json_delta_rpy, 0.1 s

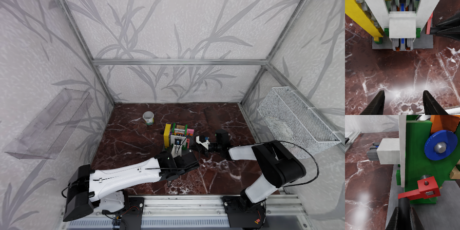R 285 -73 80, 16 92 -35, 98 -17 0, 16. L 173 41 156, 49 -9 -87, -18 -98 0, 53. Camera -51 61 800, 64 -1 -77, -1 -100 0

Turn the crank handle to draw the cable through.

{"right": {"position": {"x": 0.1, "y": 0.1, "z": 4.5}, "grip": 0.00}}
